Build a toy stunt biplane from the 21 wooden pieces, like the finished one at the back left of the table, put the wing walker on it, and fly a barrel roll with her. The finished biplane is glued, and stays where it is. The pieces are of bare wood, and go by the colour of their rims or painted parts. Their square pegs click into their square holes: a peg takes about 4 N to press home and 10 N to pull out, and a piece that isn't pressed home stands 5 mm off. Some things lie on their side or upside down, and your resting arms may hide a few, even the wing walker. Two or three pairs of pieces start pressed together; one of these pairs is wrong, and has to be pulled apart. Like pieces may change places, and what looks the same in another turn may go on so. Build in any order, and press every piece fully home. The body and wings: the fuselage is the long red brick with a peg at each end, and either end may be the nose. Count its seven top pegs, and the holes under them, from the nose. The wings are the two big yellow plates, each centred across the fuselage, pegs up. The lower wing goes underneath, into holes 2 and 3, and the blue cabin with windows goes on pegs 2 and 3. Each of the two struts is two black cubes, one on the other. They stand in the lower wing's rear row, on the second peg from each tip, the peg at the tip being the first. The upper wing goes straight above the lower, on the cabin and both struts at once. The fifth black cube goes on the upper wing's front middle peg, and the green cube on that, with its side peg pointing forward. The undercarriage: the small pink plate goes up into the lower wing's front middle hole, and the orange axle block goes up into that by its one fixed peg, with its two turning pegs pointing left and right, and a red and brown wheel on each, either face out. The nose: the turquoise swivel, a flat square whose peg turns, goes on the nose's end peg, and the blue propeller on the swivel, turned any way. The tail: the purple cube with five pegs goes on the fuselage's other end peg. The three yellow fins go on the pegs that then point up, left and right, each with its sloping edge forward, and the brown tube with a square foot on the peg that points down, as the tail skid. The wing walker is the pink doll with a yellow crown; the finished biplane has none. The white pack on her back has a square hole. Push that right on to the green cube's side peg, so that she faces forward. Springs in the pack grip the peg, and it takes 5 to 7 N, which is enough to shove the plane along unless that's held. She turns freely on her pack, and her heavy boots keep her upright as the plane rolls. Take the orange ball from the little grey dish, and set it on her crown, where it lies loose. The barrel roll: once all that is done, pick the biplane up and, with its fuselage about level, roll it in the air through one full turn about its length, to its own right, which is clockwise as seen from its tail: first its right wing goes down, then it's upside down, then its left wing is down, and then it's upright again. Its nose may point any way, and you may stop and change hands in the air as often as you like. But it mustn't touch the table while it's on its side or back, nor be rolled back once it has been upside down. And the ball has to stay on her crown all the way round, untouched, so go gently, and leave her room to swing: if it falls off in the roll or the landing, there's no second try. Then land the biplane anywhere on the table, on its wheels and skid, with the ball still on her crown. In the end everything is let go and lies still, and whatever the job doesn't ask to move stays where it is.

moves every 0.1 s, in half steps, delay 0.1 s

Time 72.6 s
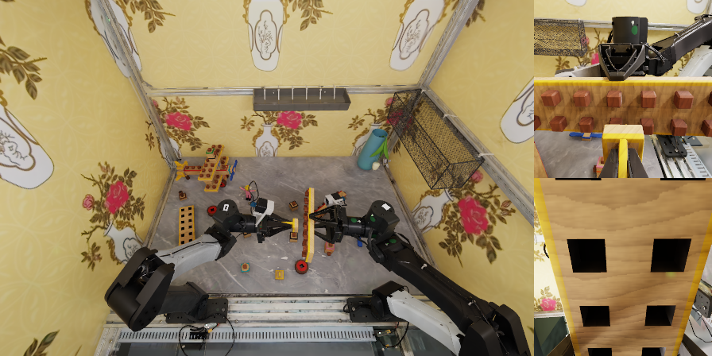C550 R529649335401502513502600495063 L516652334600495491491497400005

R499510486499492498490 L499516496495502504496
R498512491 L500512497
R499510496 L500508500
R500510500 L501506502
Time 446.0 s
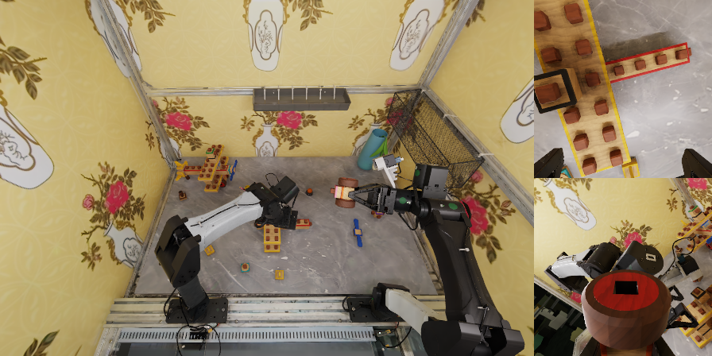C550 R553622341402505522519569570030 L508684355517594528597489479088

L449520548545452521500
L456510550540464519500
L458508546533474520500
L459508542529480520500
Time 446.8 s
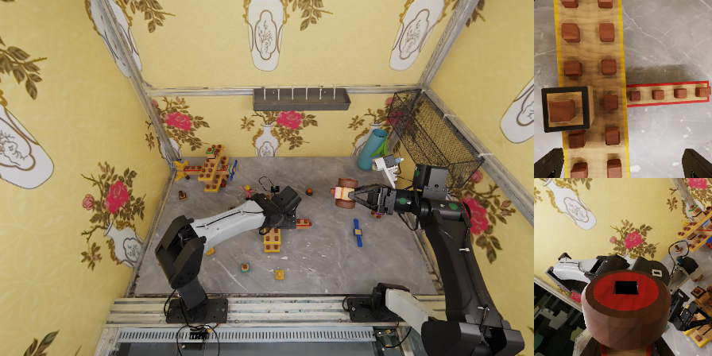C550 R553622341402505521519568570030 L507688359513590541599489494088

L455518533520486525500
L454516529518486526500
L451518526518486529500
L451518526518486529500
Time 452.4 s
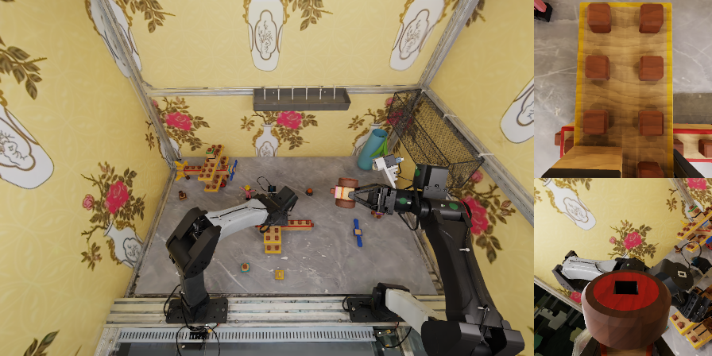C550 R553622341403505522520568570030 L503697368505591542600496497063

L495372529507494477490
L496354534509492473490
L497334535514492466490
L495356527517494474490
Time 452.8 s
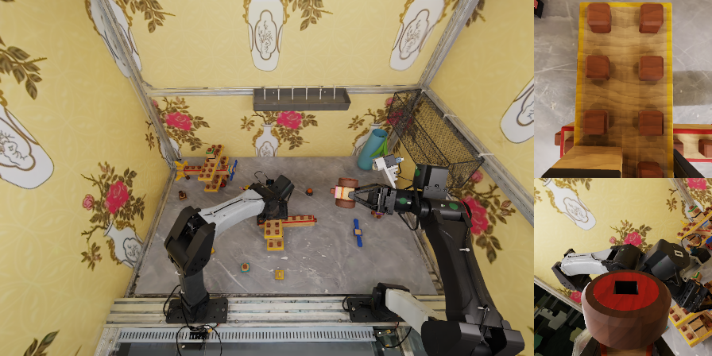C550 R553622341403505522520568570030 L504690369512593535599488499063

L491354517517496474490
L490354513515496473490
L487340513514496469490
L488356514517494474490
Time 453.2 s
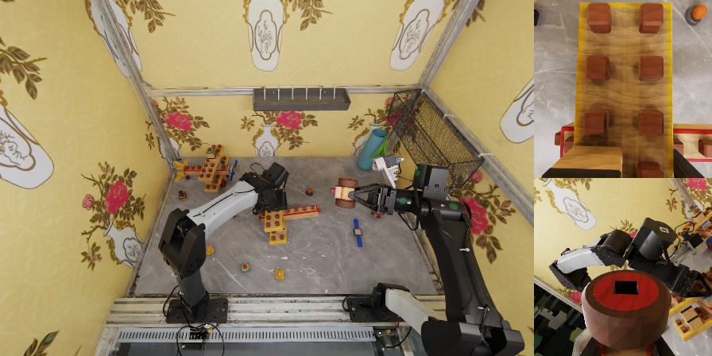C550 R553622341403505522520568570030 L504680371522592532597477500063

L485348510519496470490
L484348502518496468490
L479338496516498462490
L482356499519498470490
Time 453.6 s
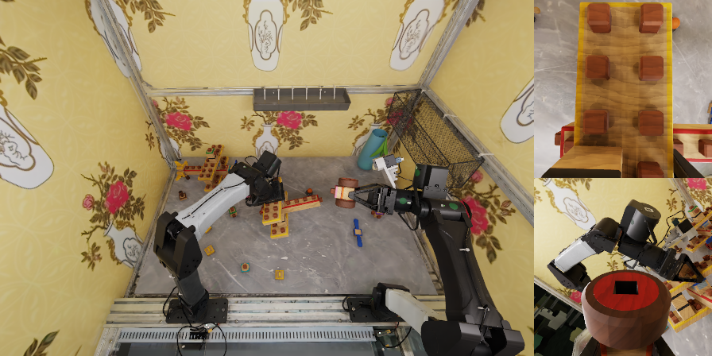C550 R553622341403505522520568570030 L503668371533589530593464502063

L481350492521500465490
L483356488521500465490
L480346481521502458490
L476336476522502454490
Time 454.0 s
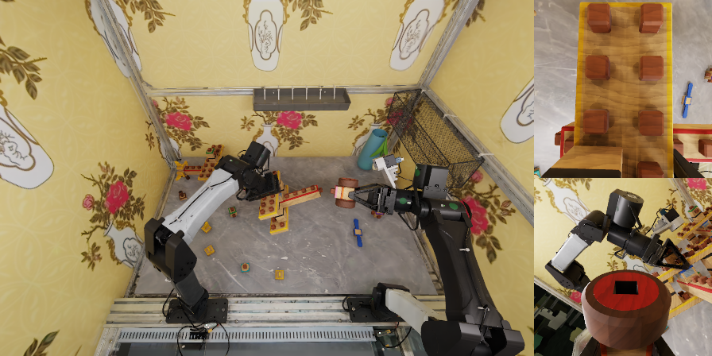C550 R553622341403505522520568570030 L501658370544585528588453503063

L481352479524502463490
L490368480525502467490
L488370472524506463490
L479366461522508454490
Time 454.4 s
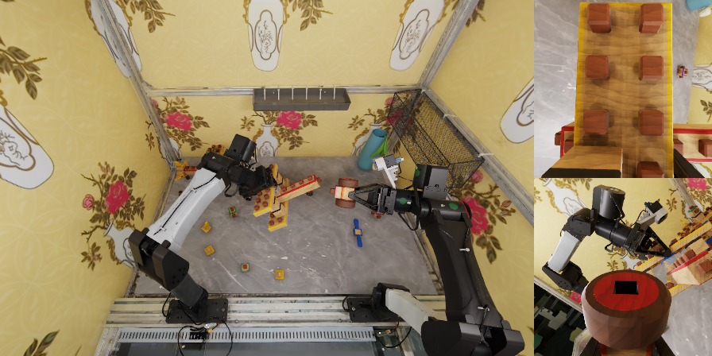C550 R553622341403505522520568570030 L499648368556578528581442501063

R483524511498500497490 L471360454527510451490
R466548519494500492490 L474364444529512449490
R457562523493500491490 L486374447530514454490
R452562530494504489490 L491382446532518454490
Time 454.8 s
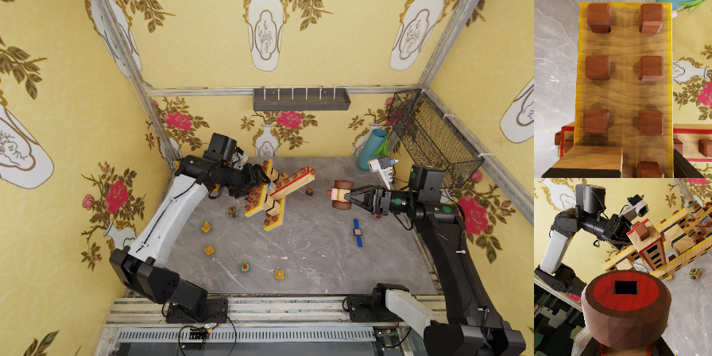C550 R549628342402508519520570569030 L493638362570566528569428499063

R449560535497508492490 L489386445534518453490
R457550529498508494490 L490396452533516458490
R451544526500512500490 L488394440537518456490
R445538523502514503490 L488394430541522452490
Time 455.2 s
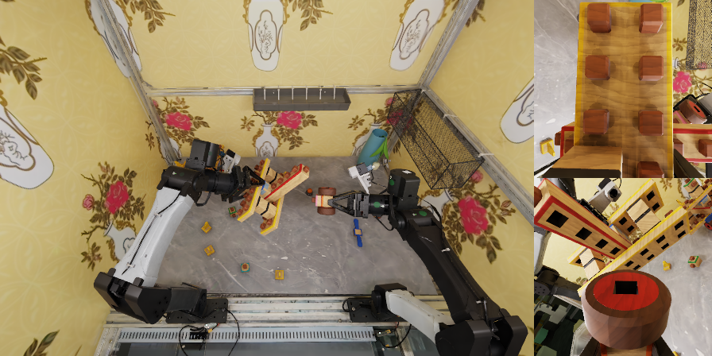C550 R541637345403513519522572565030 L490632356580553527556418494063

R455528518504512505490 L491406441539520462490
R453518512501514512490 L491410433541522462490
R449510507504516518490 L490412426545526460490
R439512487498514527490 L486428424544524462490
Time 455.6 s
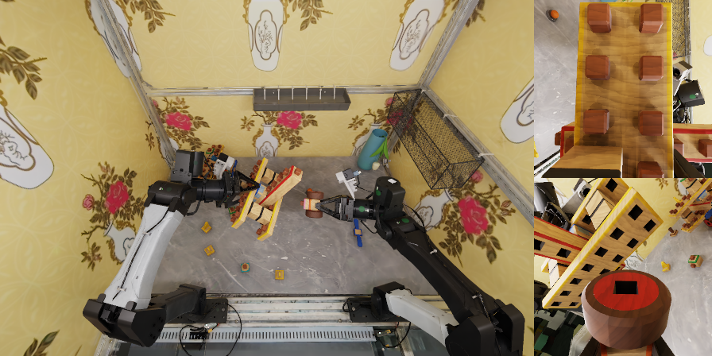C550 R532644345403511521522575563030 L487628349589537525541410485063

R440504479497514535490 L488432423542524467490
R454482470495516545490 L498428443541520475490
R464464464495516552490 L502432460535516483490
R481450456492512557490 L503438475528512488490
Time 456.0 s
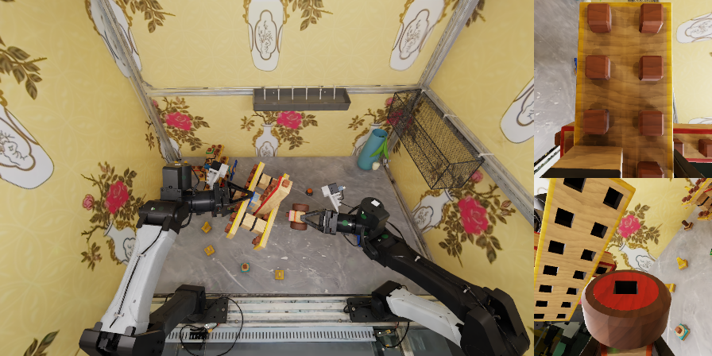C550 R522650338402500520512582555030 L485626342595524522529408474063

R491442453489510560490 L501446479524508491490
R506440452484508561490 L501450482522504493490
R514438453482504560490 L499452483521504494490
R513432477481506553490 L499454483521504494490
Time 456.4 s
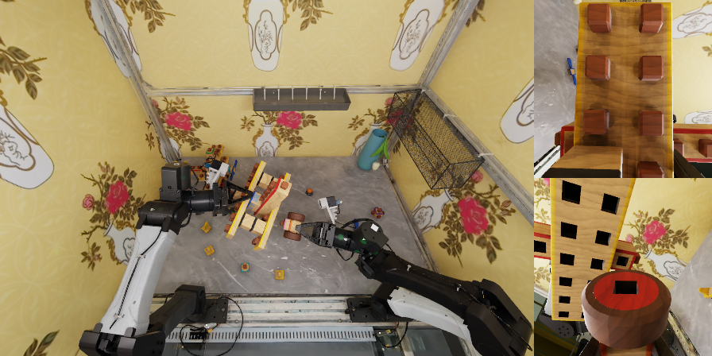C550 R518648329404483520495588548030 L486625341595522521528408472063

R508428501481506543490 L499456483519502495490
R504432515482506535490 L500462484518502496490
R502448516485506527490 L500470487513502497490
R497454510493506521490 L501484494
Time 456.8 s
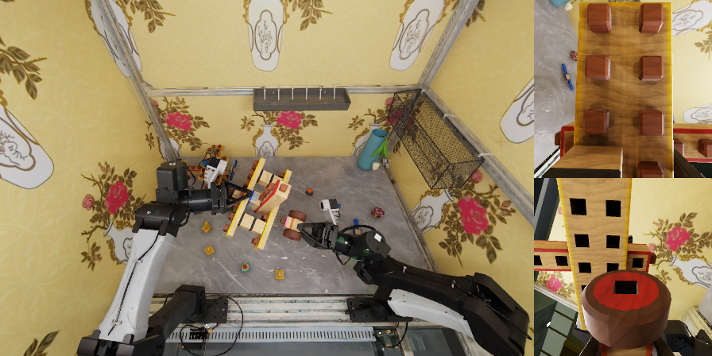C550 R518641329408469524479591537030 L486619339596518521525410463063

R493464508500506516490
R491468507501506512490 L499508508494496502490
R489470509503506510490 L499510508494496502490
R491470507505506509490 L499510508496496501490
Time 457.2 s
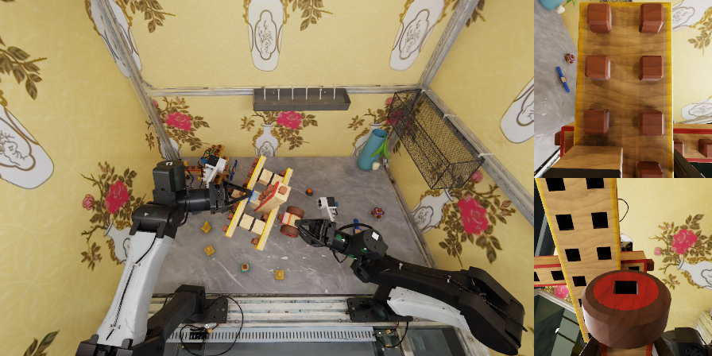C550 R516639329409467525477591535030 L486618338597517520524411461063

R489472506503504508490 L499510508
R494476505503504508490 L498508507
R497480502503504508490 L499510506
R500484503503506508490 L499510506
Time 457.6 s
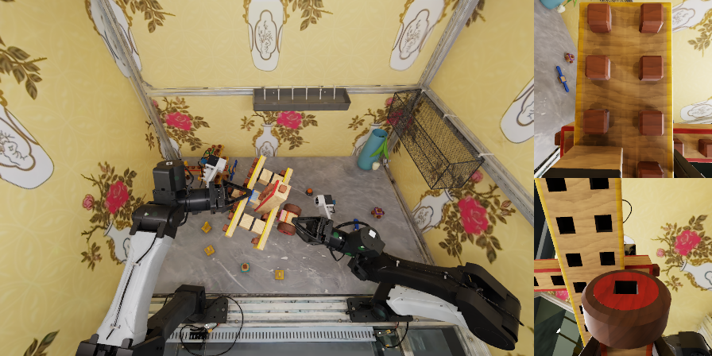C550 R514638330409467525476591535030 L486618339596517520524410463063

R503482500505506506490 L499508506
R503480500506504508490 L500508503
R506480501506504508490 L500504500
R504480499505504506490
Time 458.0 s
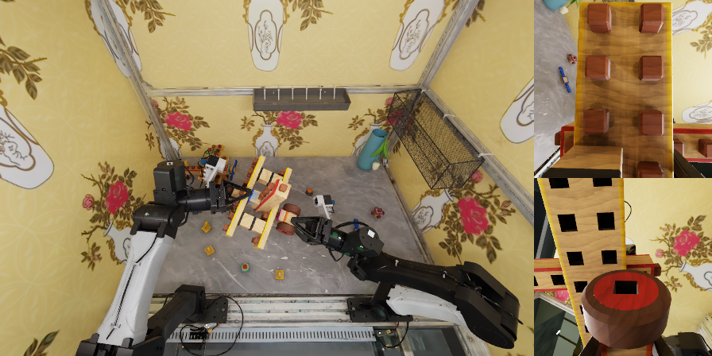C550 R514637330409466526476591535030 L485619339596518521525410464063

R503486500504504505490
R502492499
R503496500
hold
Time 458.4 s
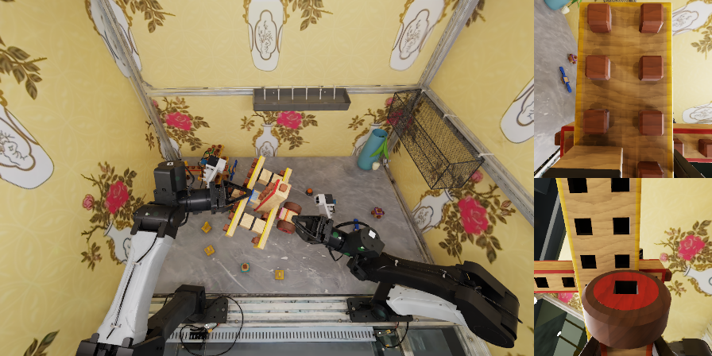C550 R514636330411464527474590537030 L485619339596518521525410464063

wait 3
R501498502
R501496504500500497490
R498496504
R494498502
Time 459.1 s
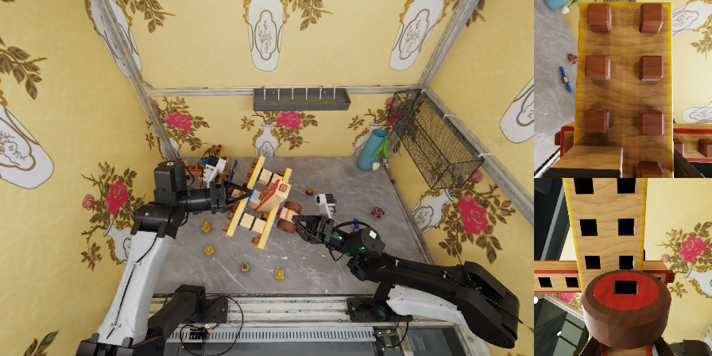C550 R514634330411462526474589538030 L485619339596518521525410464063

R492506503498498494490
R492512503495498494490
R492512503495498494490
R494512502495498494490
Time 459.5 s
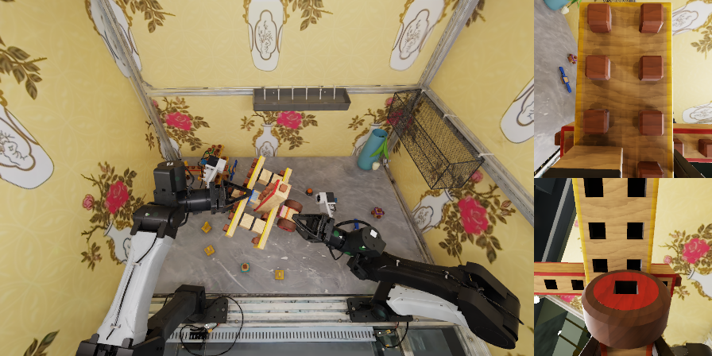C550 R514633330411462526474589538030 L485619339596518522525410464063

R495512504496498495490
R496510501
R494506499
R496506501
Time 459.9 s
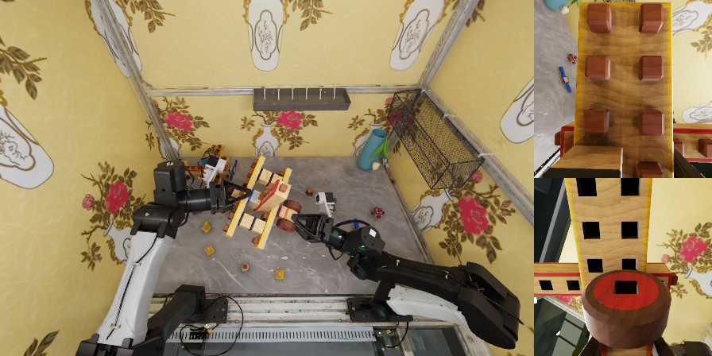C550 R514634331411464526475589537030 L485619339596518522525410464063

R496504501
R496502501
R494502502
R494500502
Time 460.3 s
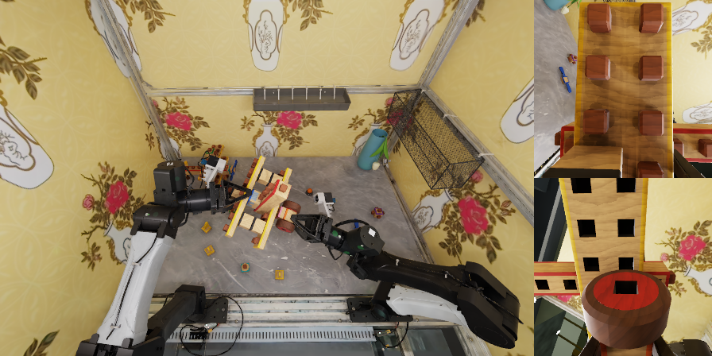C550 R513634331410464526475590537030 L485619339596518522525410464063

R494498502
R494496502
R497496502
R497496502
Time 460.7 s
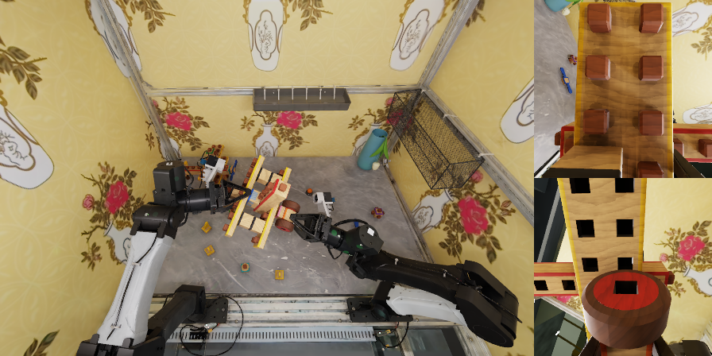C550 R513634331410465526475590537030 L485619340596518522525410464063

R498496501
R498498501
R497498500
R497498500
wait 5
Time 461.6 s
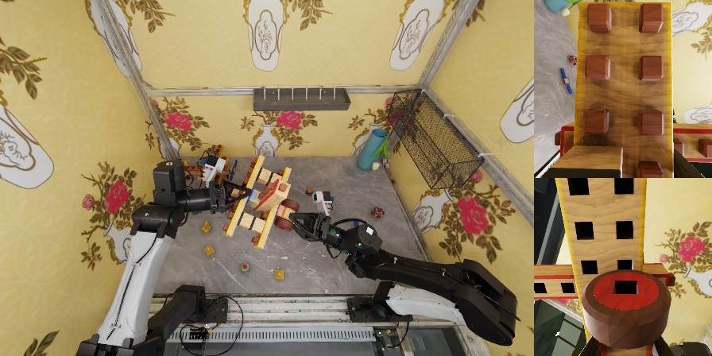C550 R512634332410465526475590537030 L485619340596518522525410463063

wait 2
R493492501 L505506491494506499490
R482482504503498500490 L511510481488512497490
R482480504 L513512474485514497490
R484480502 L515514470482518496490
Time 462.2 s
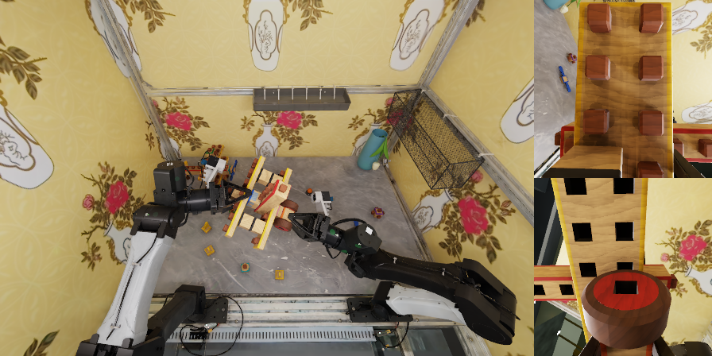C550 R511634331410465526475590536030 L485619339596518521525410464063

R490484500 L515514470482518496490
R492486499 L514512469482518496490
R494490502 L509506480488512497490
R497494502 L506502488493508498490
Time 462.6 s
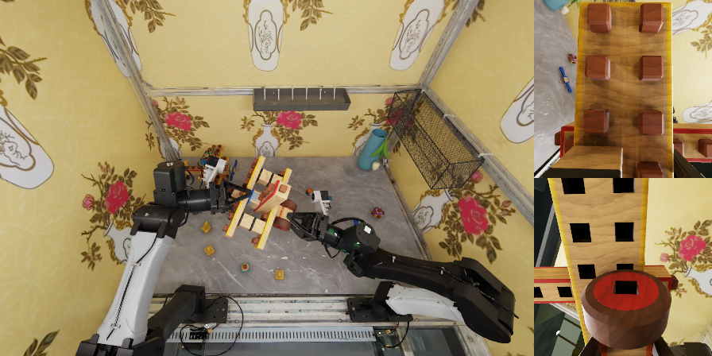C550 R510634332410465526475590537030 L485619339596518522525410463063

R498496504502502499490 L502498493496504498490
R499498506 L502496496497502500490
R499500506 L500494500500500500490
R502502506 L497492505503498500490
R502504506 L495490509506494501490
R502506506 L494488512507494502490
R502504506 L496490511506494501490
R502502506 L496492511506494501490
R501502504 L496492511506494501490
R501502504 L496492511506494501490
R501502504 L496492511506494501490
R501502504 L496492511506494501490
R501502504 L496492511506494501490
L496492511507496502490
L496494508507496502490
L496494508506496501490
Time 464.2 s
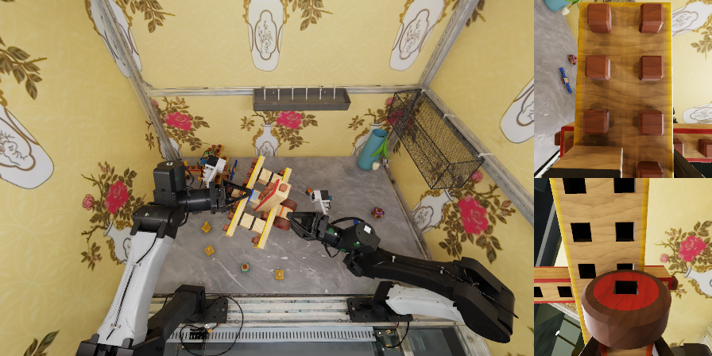C550 R510633332410465526476590537030 L485619340596518522525410463063

L496494508506496501490
L498494507506496501490
L497496505
L497496505
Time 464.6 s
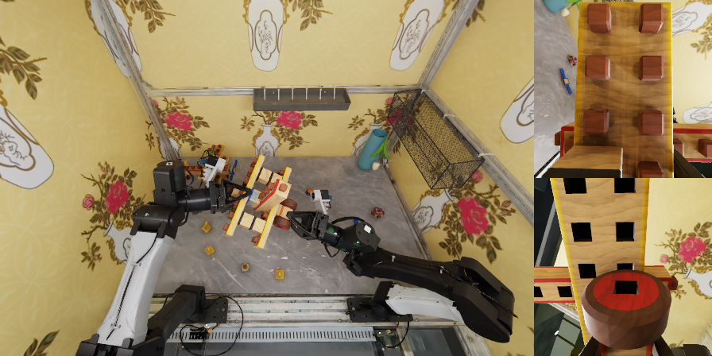C550 R511633332410465526476589538030 L485619340596517522525411463063

L497496505
L497496505
L498496504
L498496504
L498496504
L498496504
L498496504
L498496504
R500502500500500500517 L498498501501500502490
R500500500500500500517 L500500500500500500490
R500500500500500500516
L507502489496506498490
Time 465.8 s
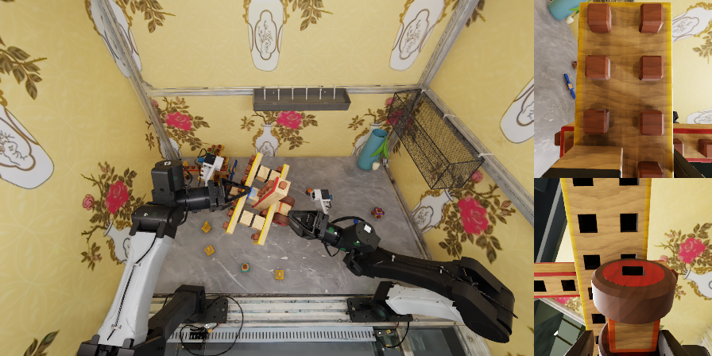C550 R511633333410465527476589538046 L484618342595518527528412461063

R513508490 L509504485493510498490
R529516485 L509504483493510498490
R548514480 L509504483493510498490
R561502480502498503500 L508504484493510498490
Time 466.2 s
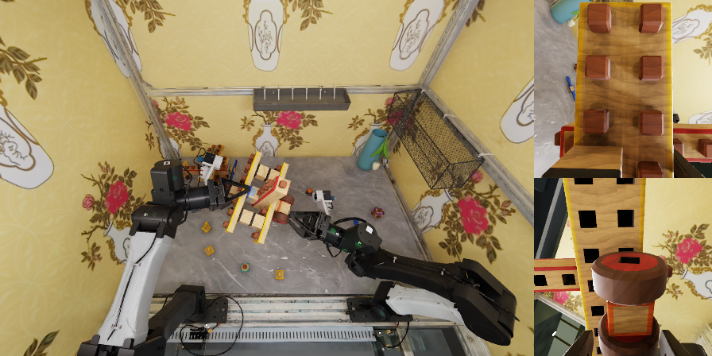C550 R513635332410465527477589538046 L484618342595518527528412461063

R566452486509502508500 L506476498495504504490
R565420492512504509500 L506446511499502511490
R557412491511506507500 L502436522502498516490
R547412488508504507500 L497450525503494520490
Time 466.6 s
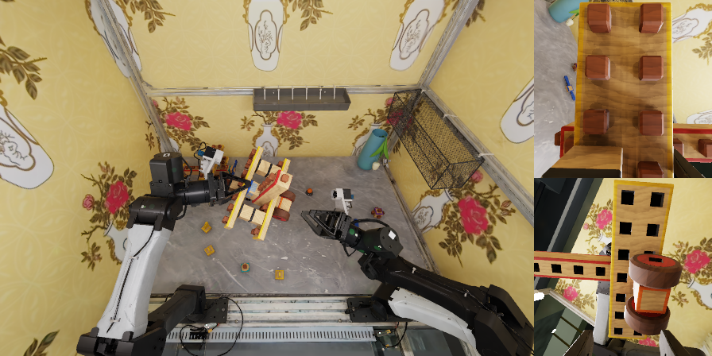C550 R527623331415456527473582550046 L485609344594520527530414458063

R537430489504502502500 L494480525497490522490
R534442491500504500500 L496502534494488528490
R534442488500504500500 L497512541495488529490
R535442483500504500500 L495514545498488532490
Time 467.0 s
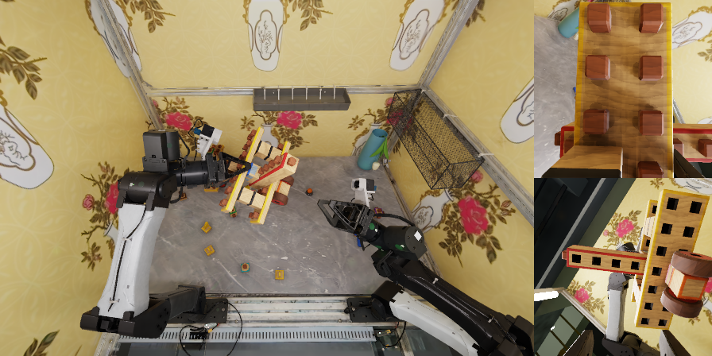C550 R534612328417451526472577557046 L485602349591527531538419456063

R532436482497502502500 L496524549499488534490
R526432485492502503500 L497530554502488534490
R522428483489500506500 L499538554502490534490
R495442509476496509500 L502546564504490538490
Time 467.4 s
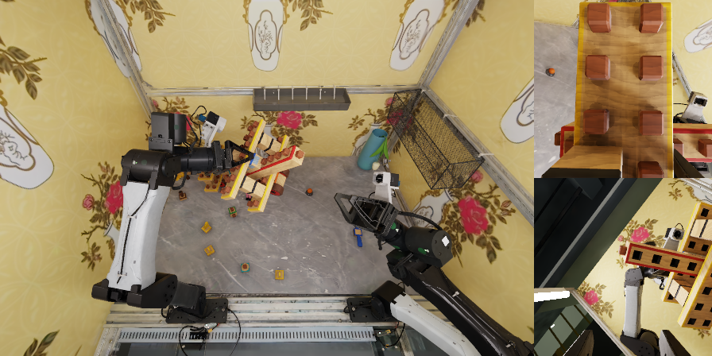C550 R540598323420445525471572563046 L485602357585539536552427456063

R472454532465492510500 L507552576507490538490
R460466549459492509500 L507552573507490535490
R442492559455492505500 L510554574509490534490
R437506555458494502500 L513552574510490533490
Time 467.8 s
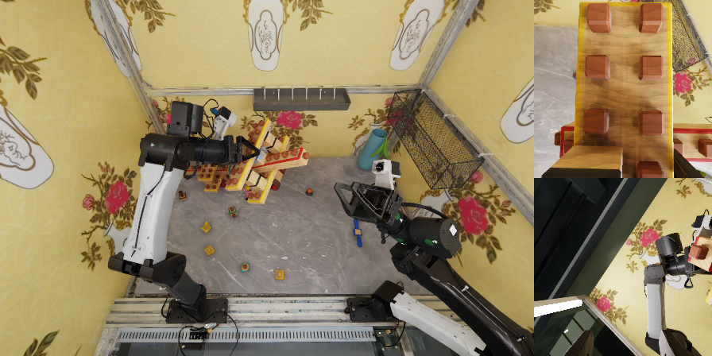C550 R535589325421445527464577553046 L488610369575553540566439456063

R432512546462492500500 L518548575515490532490
R440530534473494491500 L522548579516490530490
R449548520482496484500 L524546583521490529490
R453564509487494477500 L525540587524490527490
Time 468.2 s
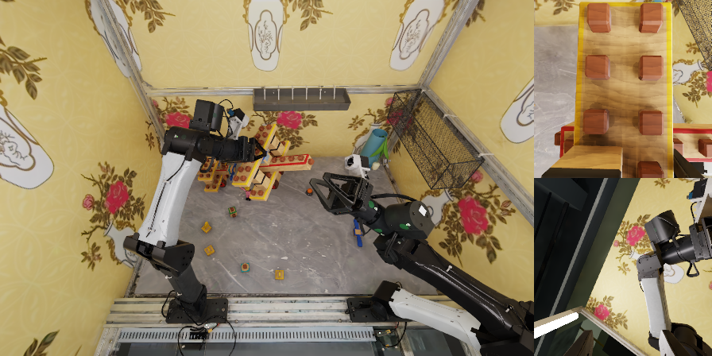C550 R525594331417452529465584540046 L492618377567562542574450456063

R471556495495494478500 L527538586527490527490
R478562495497494477500 L529538585527490527490
R482564494500494477500 L530540583527490527490
R489546493499496483500 L532544582526492530490
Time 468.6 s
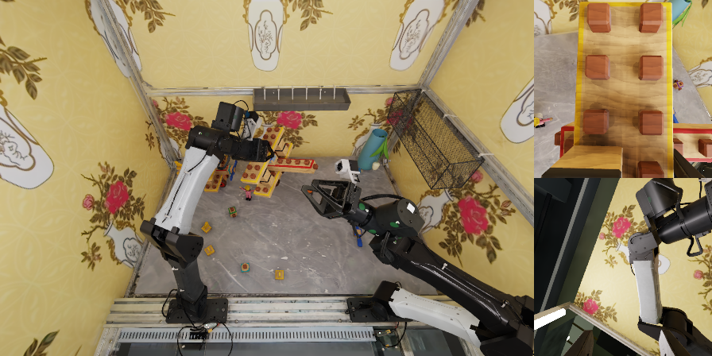C550 R521600331413459527471588539046 L497628387557568546581463454063

R494528492500498490500 L531546578526492530490
R496514495498498494500 L530546576528492532490
R498512497 L529548569528494532490
R497512500496500495500 L528550565526496533490
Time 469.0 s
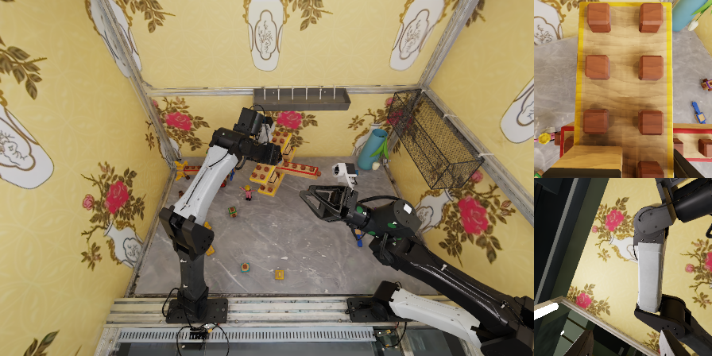C550 R520603330411462525474588539046 L504639396547573550585478452063

R497512500 L527556563524496534490
R497512500 L525564557523498538490
R498510501 L522568554523498538490
R498508501 L517558548521498537490
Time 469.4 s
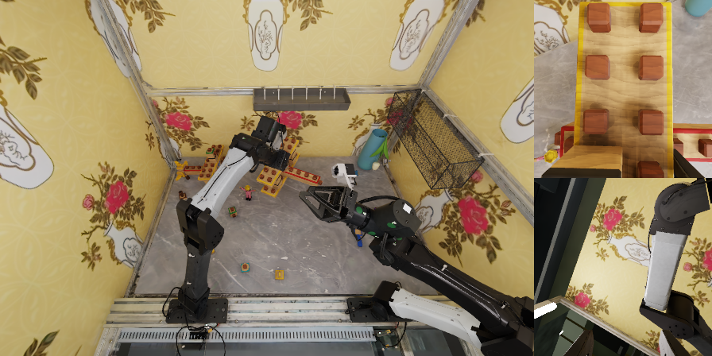C550 R520604330410464526475589539046 L511653402535578552585496448063

R498506501 L515558542523500538490
R498504501 L514566537521502539490
L509560534520502538490
L506570531517502540490
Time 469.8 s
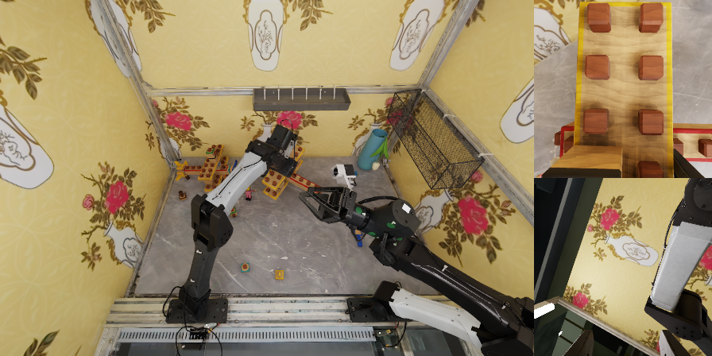C550 R520605330410465526476589538046 L516661404528579554582509444063

L504578528515502544490
L500570526515502542490
L498568520514502540490
L492556516516500536490
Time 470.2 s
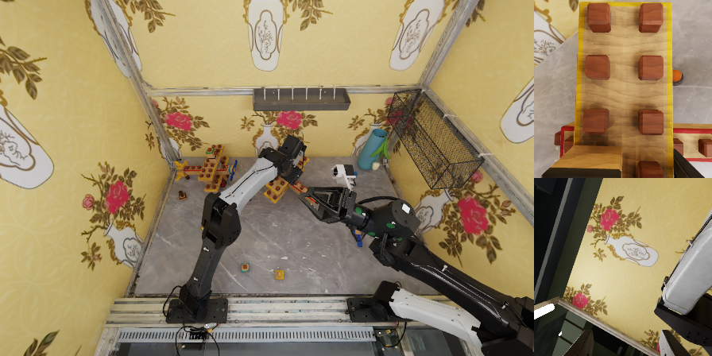C550 R520605330410465526476589538046 L521675406519582554575523438063

L488544517516498533490
L484538518516496530490
L482532519514496527490
L478530517513494523490
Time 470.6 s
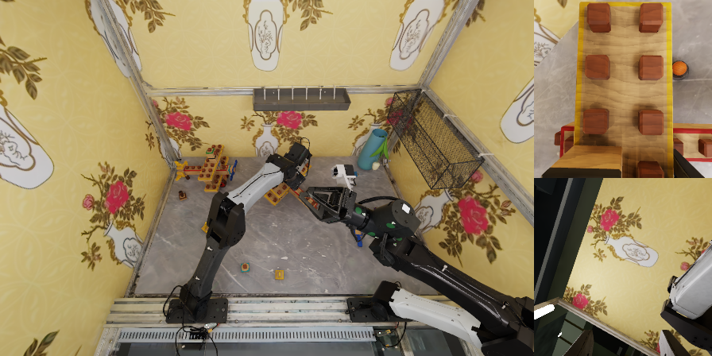C550 R520605330410465526476589538046 L523681406515582555571531436063

L476528514510492520490
L474528513512492519490
L474524513511492517490
L476522511511492517490
